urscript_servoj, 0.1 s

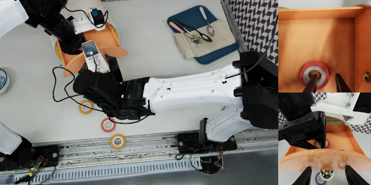R joints 75 86 53 2 53 23, 231 37 218, 90 29 -32, 32 -95 5, 62. L joints -31 99 95 -70 14 39, 299 76 201, 8 -35 -93, -95 -30 3, 31. Camera -109 -67 713, 42 -3 -91, -9 -100 -1
servoj([1.3139, 1.4980, 0.9201, 0.0347, 0.9234, 0.3972]) # right
rq_move(80) # right
servoj([-0.5443, 1.7309, 1.6604, -1.2273, 0.2499, 0.6857]) # left
rq_move(168) # left

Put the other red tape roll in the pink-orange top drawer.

servoj([1.2768, 1.3331, 0.9623, -0.2492, 0.8436, 0.4762]) # right
servoj([-0.5386, 1.7449, 1.7685, -1.3349, 0.2454, 0.6938]) # left
